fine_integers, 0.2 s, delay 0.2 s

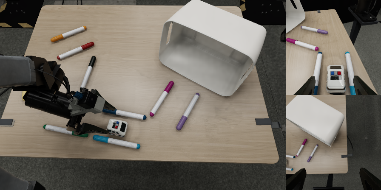R 278 -277 314, 47 1 -88, -2 -100 -2, 92. L 217 96 66, -15 -87 -46, -99 17 -1, 63. Camera 45 -12 567, 44 3 -90, 3 -100 -2
27825,-27696,31383,-30366,341,-7553,9220,21658,9640,6551,13921,-16639,8563,6339

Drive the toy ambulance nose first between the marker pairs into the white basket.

27835,-27691,31404,-30361,344,-7568,9220,20754,9093,2868,14209,-15953,8108,5395
